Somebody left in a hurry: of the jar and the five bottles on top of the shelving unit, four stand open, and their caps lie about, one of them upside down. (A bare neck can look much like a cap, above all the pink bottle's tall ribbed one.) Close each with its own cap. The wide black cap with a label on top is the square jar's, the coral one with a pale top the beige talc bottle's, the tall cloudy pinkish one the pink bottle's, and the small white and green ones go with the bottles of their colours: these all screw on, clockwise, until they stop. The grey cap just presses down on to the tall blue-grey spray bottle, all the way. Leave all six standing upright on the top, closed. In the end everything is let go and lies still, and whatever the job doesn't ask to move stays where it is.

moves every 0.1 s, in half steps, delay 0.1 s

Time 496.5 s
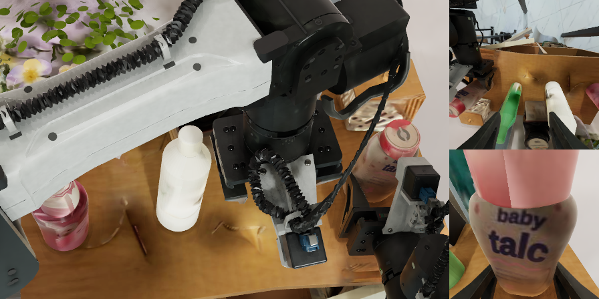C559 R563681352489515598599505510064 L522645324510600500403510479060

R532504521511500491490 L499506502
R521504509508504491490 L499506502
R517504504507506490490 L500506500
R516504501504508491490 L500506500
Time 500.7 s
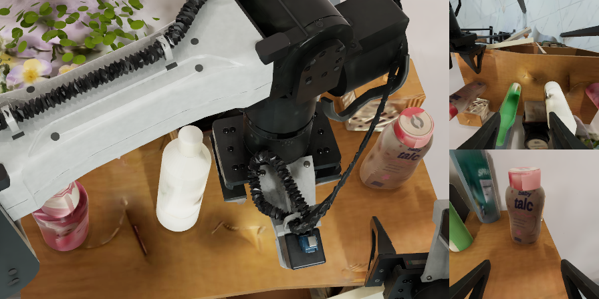C559 R570675334490520597600500510086 L521646324509600500403509479060

R498480482
R498498489
R496500495
R497496498
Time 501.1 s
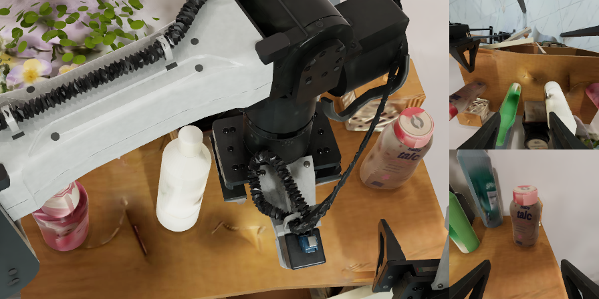C559 R570671331490519598600500510086 L521646324509600500403509479060

R497494498
R497494498
R497494498
R497496498
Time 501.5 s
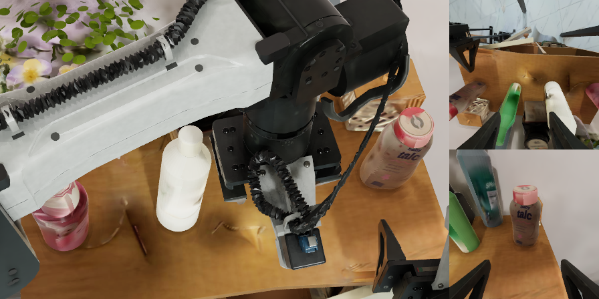C559 R570671331490519598600500510086 L521646324509600500403509479060

hold
hold
hold
hold
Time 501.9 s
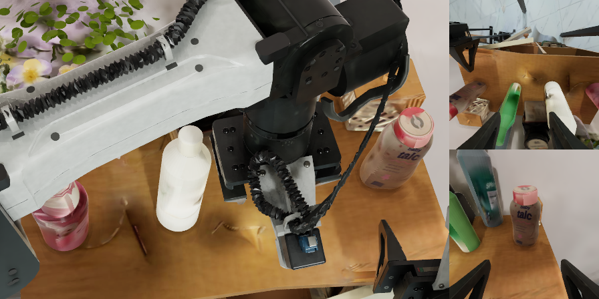C559 R570670331490520598600500510086 L521646324509600500403509479060

hold
hold
hold
hold
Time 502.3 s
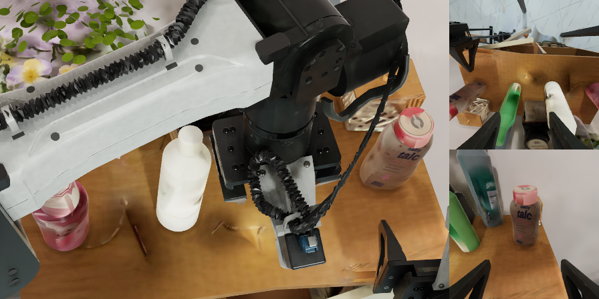C559 R570670330490520598600500510086 L521646324509600500403509479060

hold
hold
hold
hold
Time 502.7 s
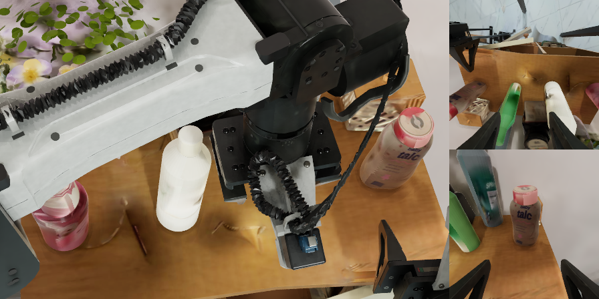C559 R570670330490520598600500510086 L521646324509600500403509479060

hold
hold
hold
hold
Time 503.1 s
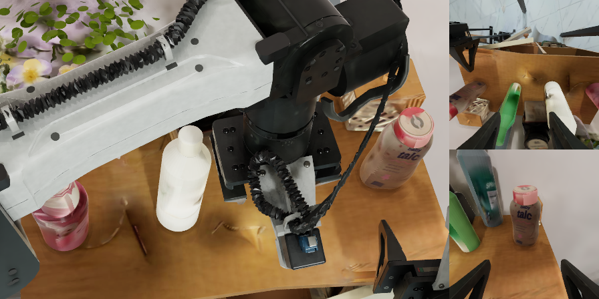C559 R570670330490520598600500510086 L521646324509600500403509479060

done
